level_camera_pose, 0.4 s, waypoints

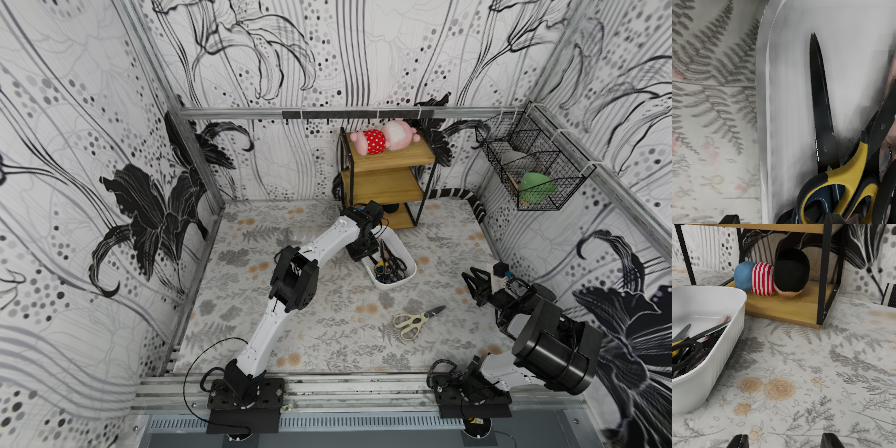R 417 760 427, -49 16 86, 87 2 49, 36. L 96 809 527, 20 97 14, 90 -23 36, 37. Camera 893, 0 77 64, 100 1 0
R604690357451516586587502549036 L524702382520597514590477536037

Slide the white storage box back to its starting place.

R604690357451516586587501550036 L524710381517598510591481537036
